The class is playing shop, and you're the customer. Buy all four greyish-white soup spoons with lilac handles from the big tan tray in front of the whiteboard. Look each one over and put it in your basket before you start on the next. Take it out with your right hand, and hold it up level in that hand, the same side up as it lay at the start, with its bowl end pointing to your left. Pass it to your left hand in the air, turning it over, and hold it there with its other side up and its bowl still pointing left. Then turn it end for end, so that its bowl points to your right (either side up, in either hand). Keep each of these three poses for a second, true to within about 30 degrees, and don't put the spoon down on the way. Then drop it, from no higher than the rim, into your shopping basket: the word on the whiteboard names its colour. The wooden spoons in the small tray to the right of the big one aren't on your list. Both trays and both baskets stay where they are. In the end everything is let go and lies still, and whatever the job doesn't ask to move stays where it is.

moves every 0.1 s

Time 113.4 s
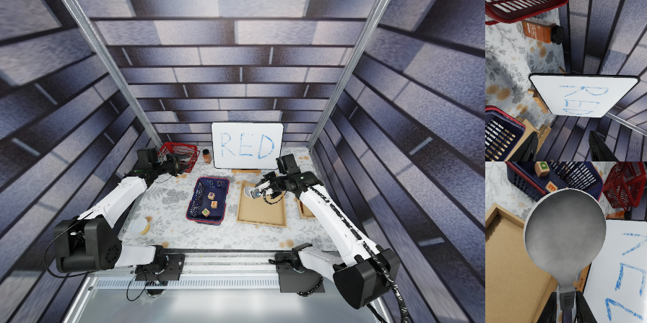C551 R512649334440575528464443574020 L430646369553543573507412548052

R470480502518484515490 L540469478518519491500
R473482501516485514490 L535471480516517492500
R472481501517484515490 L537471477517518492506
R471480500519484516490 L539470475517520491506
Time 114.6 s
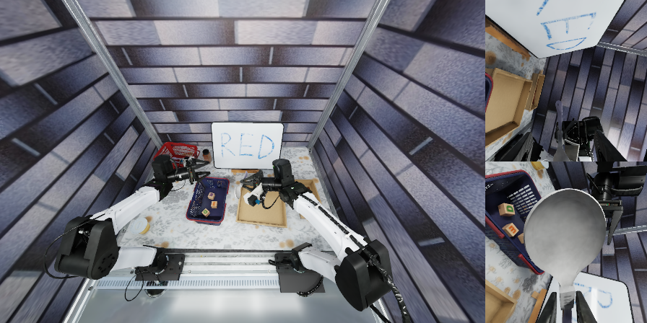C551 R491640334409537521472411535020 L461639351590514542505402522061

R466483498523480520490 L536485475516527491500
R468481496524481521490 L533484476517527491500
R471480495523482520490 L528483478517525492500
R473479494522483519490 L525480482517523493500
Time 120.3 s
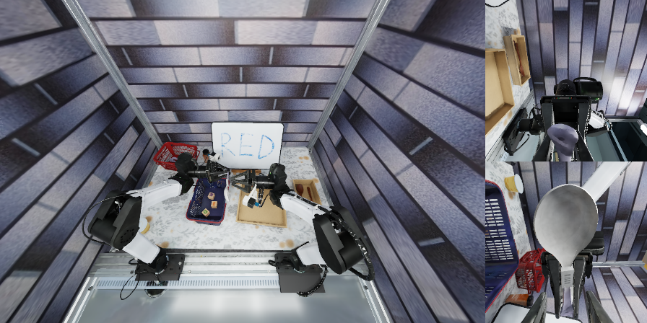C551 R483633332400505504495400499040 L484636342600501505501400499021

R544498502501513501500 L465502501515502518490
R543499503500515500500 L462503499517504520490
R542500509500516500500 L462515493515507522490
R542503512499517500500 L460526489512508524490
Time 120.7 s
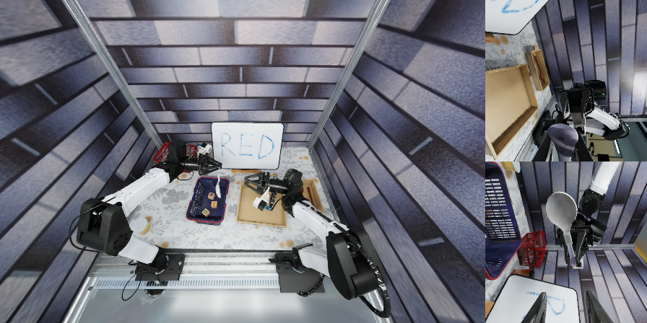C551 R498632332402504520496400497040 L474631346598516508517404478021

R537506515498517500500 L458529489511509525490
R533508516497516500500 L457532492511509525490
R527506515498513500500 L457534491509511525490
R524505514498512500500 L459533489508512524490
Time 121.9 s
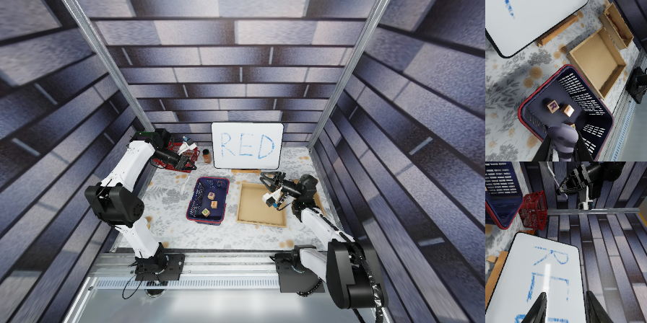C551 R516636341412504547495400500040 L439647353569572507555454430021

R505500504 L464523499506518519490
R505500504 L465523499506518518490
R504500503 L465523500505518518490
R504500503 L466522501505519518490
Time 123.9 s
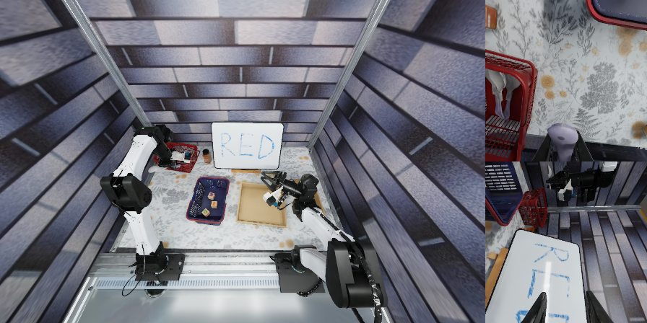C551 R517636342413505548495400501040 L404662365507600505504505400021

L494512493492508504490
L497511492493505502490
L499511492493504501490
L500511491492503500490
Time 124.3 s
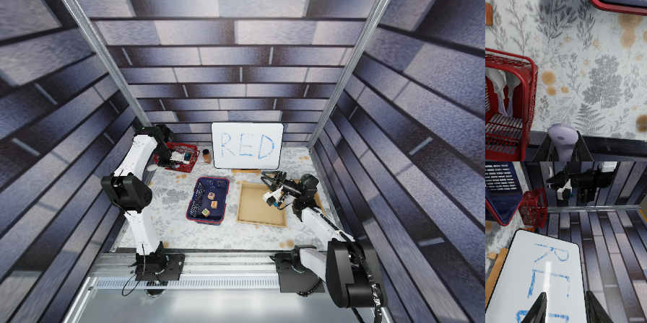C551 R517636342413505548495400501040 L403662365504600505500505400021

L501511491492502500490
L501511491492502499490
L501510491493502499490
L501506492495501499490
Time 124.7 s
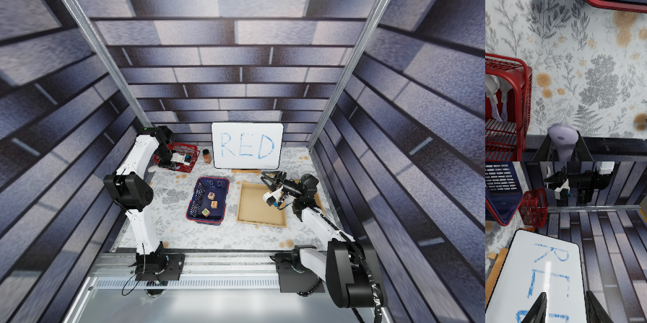C551 R517636342413505548495400501040 L403665364504600500498501400021

L501502494497500499490
L501501496
L500501497
hold
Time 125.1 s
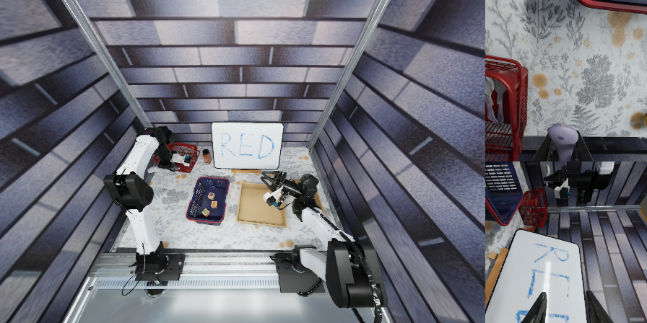C551 R517636342413505548495400501040 L403665363504600498498499400021

hold
hold
hold
hold
hold
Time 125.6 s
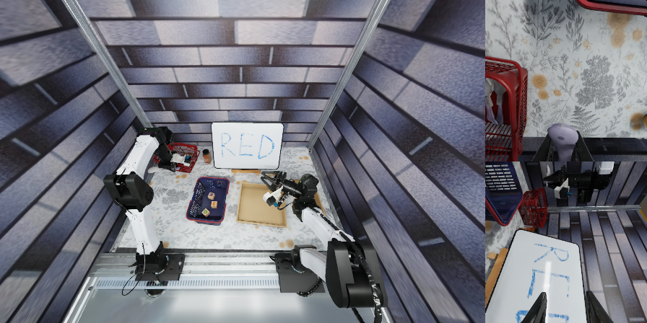C551 R517636342413505548495400501040 L403665363505600498498498400021

hold
hold
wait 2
L500499501500478500490
L500499501500455500490
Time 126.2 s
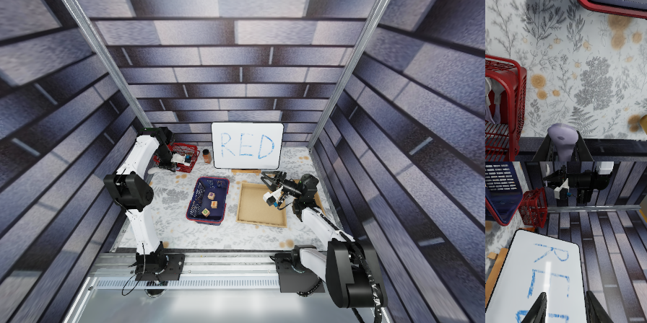C551 R517636342413505548495400501040 L403665362505600498507498400021

L500499501500436500490
L500499501500426499490
L500499501500422499490
L500499501500419499490
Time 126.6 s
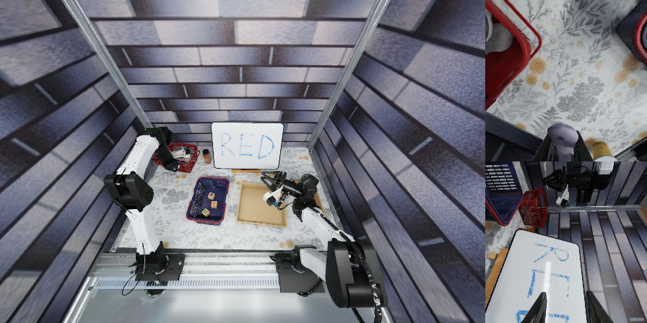C551 R517636342413505548495400501040 L404665363506600502567498425021

L500499501500418499490
L499499501500417500490
L499499500500417500490
L499499500500417500490
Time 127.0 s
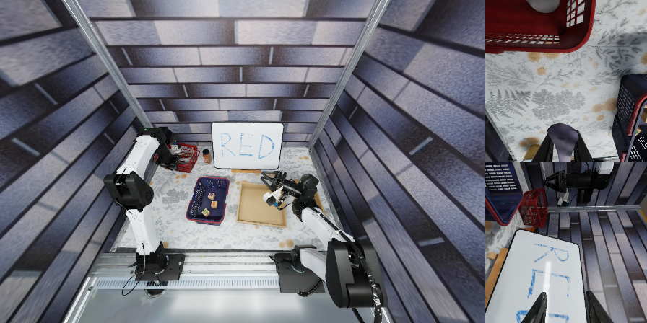C551 R517636342413505548495400501040 L405665363504600505600497494021

L498499500500416500490
L498499500500416500490
L498499500500416500490
L498499500500417500490
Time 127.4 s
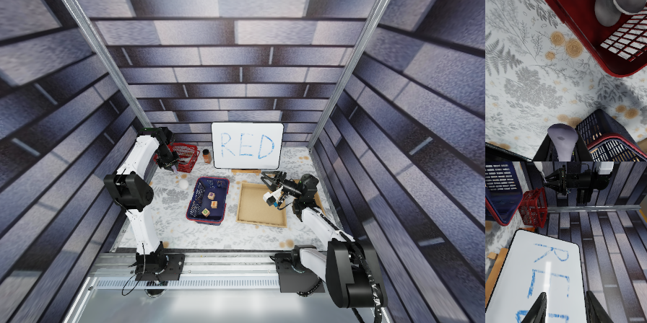C551 R517636342413505548495400501040 L405665364500600506575496566021

L497499500500417500490
L497498500500417500490
L497498501500439501490
L497498501501461502490
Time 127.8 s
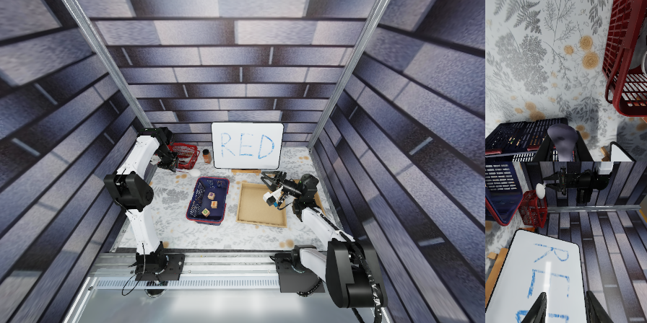C551 R517636342413505548495400501040 L405666364498600504516497599021

L497498501501479502490
L497498501501489502490
L497497501501494502490
L496497501501496502490
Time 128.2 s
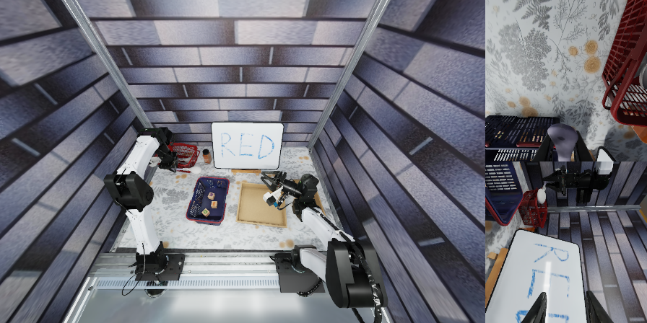C551 R517636342413505548495400501040 L405666364498600503504497600021

L497497501501498502490
L497497501
L497497501
L497497501
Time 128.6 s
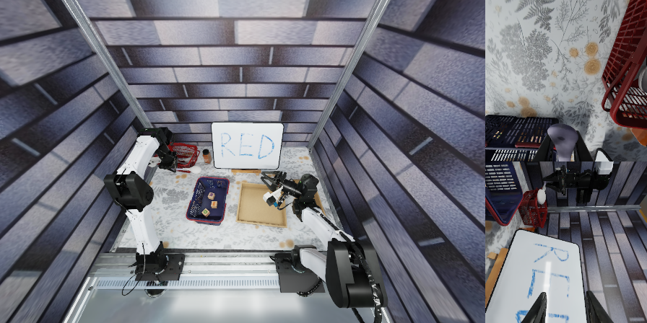C551 R517636342413505548495400501040 L404666364497600503502497600021

L498497501
L499497501
L500497501
L500498501
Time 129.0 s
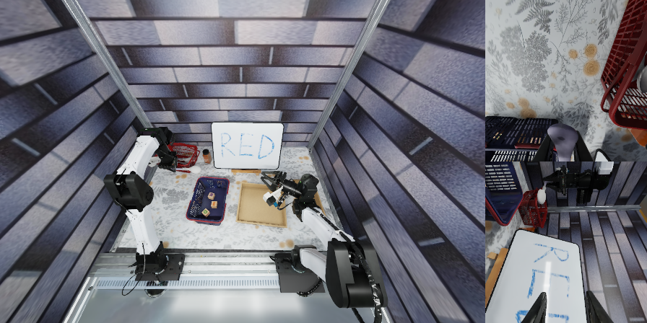C551 R517636342413505548495400501040 L404665365496600503502497600021

hold
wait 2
L492498513503501500490
L484497526507501500490
L485500524505501500490
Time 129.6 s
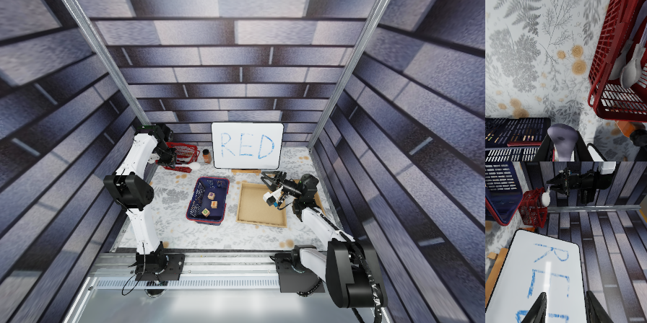C551 R517636342413505548495400501040 L402661370496599511502489599021

L480509525505501501490
L479513529507502501490
L478511535510503501490
L475508542514504502490
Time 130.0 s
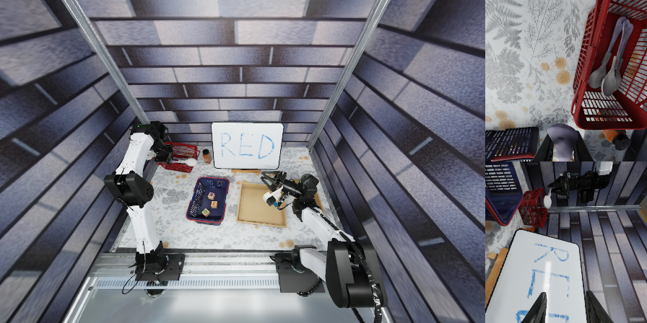C551 R517636342413505548495400501040 L396662377494598519503481598021

L475507546517504502490
L476507546517504502490
L476509548517505502490
L476511549517505502490
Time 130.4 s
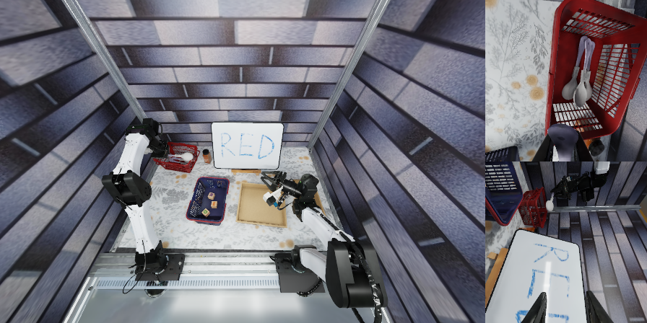C551 R517636342413505548495400501040 L388660389492593535506465594021

L476512551518506502490
L476513552518506502490
L477516552518507502490
L477521551517508502490
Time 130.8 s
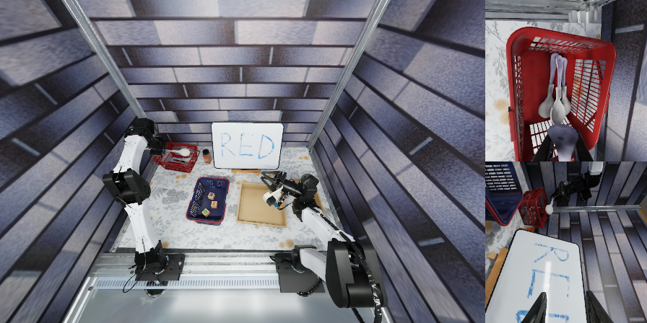C551 R517636342413505548495400501040 L380662401491586550511451587021

L482533543511508501490
L488541533506507500490
L493544525502506499490
L496539520501505498490
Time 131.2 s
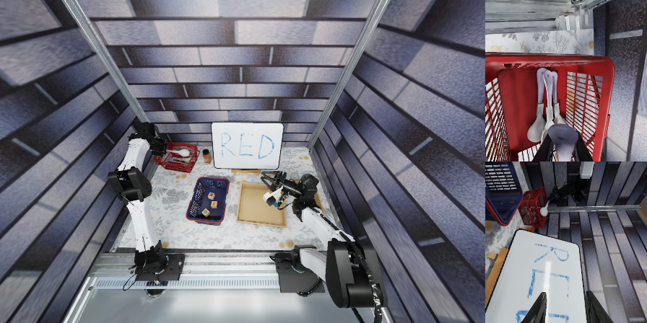C551 R517636342413505548495400501040 L376672409492584553515448584021

L498533515501504498490
L497526512501503498490
L497522510501502499490
L498522509
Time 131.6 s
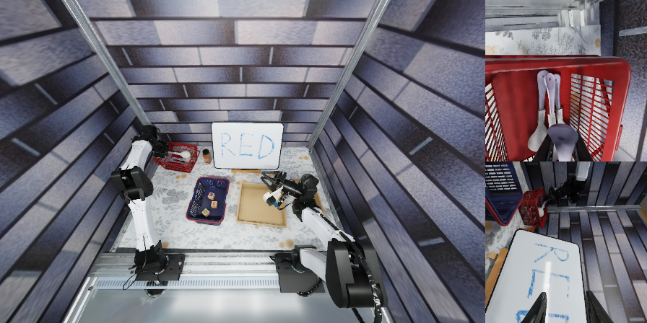C551 R517636342413505548495400501040 L376677410493585553516449584021

L498524508500501498490
L498522507
L499524506499501498490
L499524505
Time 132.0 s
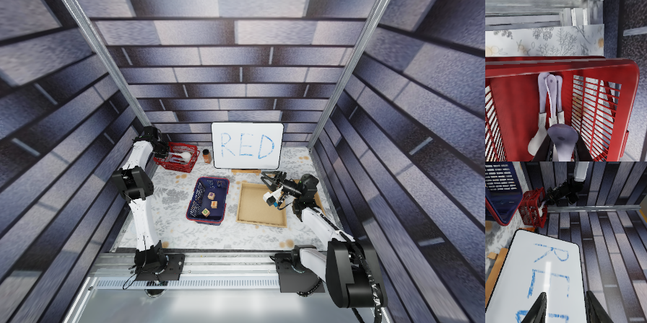C551 R517636342413505548495400501040 L376679411493585552516450585021

L499524506499501498490
L499522505
L499520505
L499516505
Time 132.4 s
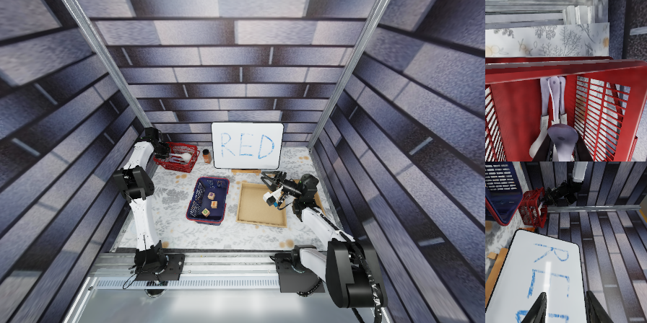C551 R517636342413505548495400501040 L376681411493586551516451586021

L499514505
L499514505
L499514505
L499513505
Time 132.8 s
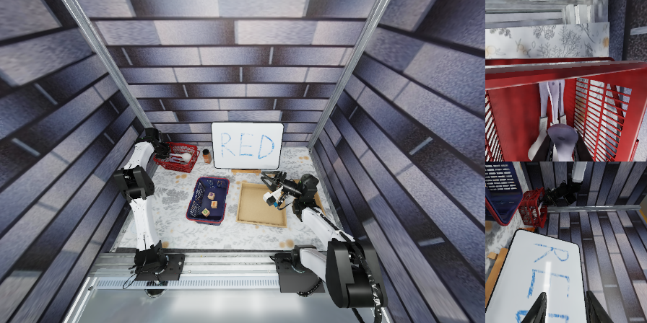C551 R517636342413505548495400501040 L376683412494586551515450585021

L499511503
L500505501
L500499501
L500498500
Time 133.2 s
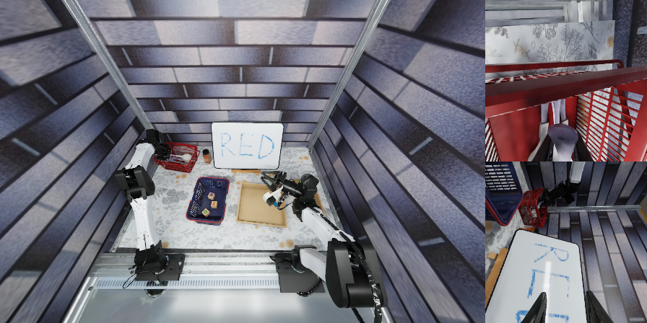C551 R517636342413505548495400501040 L376685412495586551515450585021

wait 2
L500498499
L500497499
L500497500
L500497500
L500497500
L500497500
L500497499
L500497500
L500497500
L500497500
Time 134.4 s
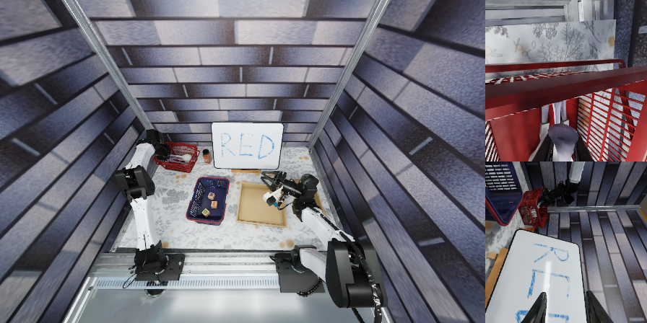C551 R517636342413505548495400501040 L376686412495586551516450585021

L500497500
L500497500
L500497501
L500497501501500500516
L500497501501500500516
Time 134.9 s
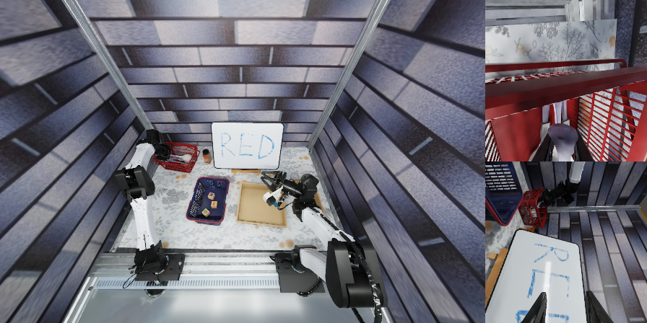C551 R517636342413505548495400501040 L376686412495586551516451586028

L500497501501500500514
L500497501
L500497501
L500497501
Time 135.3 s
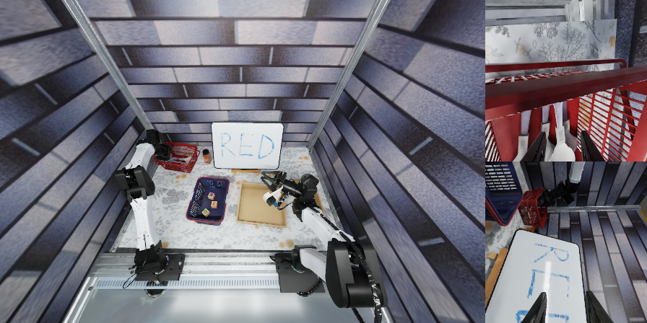C551 R517636342413505548495400501040 L376686412495586551516451586035

L500488501502500501500
L500480501503500501500
L501466499505500501500
L502453498507500502500
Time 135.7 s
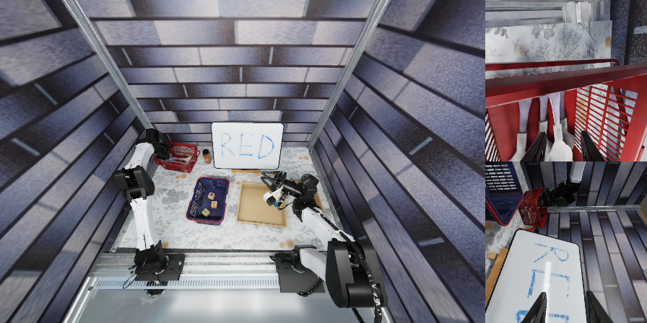C551 R517636342413505548495400501040 L376682412495585552516449585035

L506446492506500501500
L510447488505500501500
L517460479499500500500
L523471473494500498500
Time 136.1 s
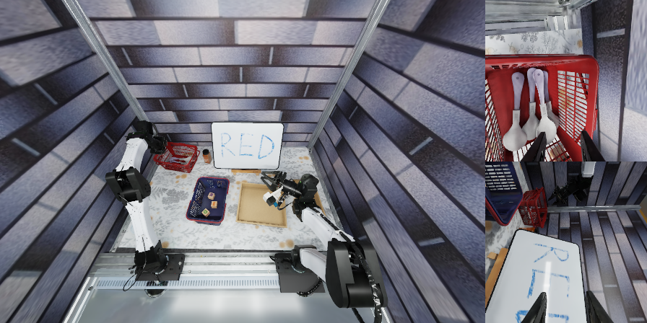C551 R517636342413505548495400501040 L377665409494581558517443581035

L526486470492500498500
L525496471492500498500
L520500474493499499500
L514501479494498499500
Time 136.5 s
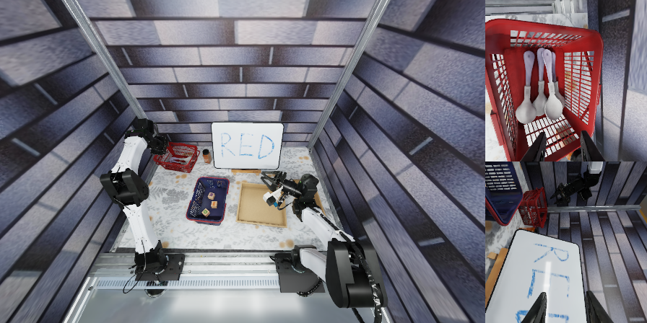C551 R517636342413505548495400501040 L384660402496584555517447583035

L509503486496498500500
L508505487496498500500
L508506488496498501500
L508503490497498501500
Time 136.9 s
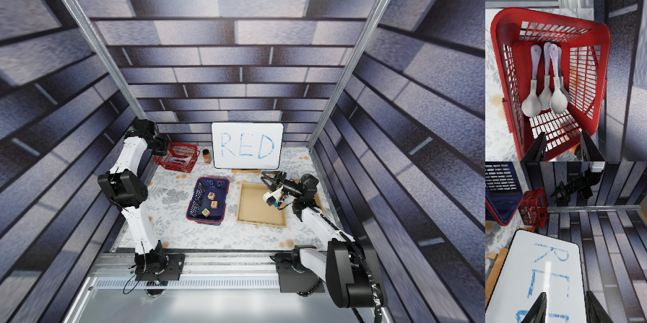C551 R517636342413505548495400501040 L386660399497585552517449584035

L508501490
L508501490
L507501491
L505501495
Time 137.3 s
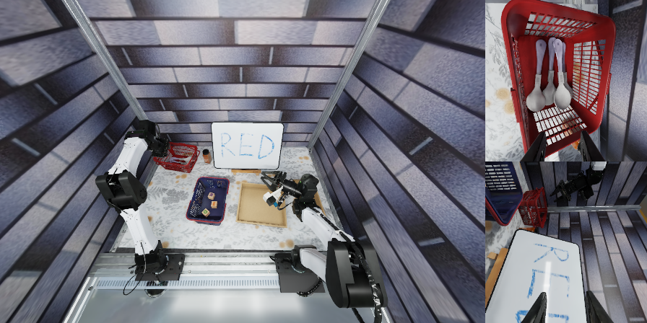C551 R517636342413505548495400501040 L388660396497586551516450585035

L503502498
L501504498
L501504498
L502503498
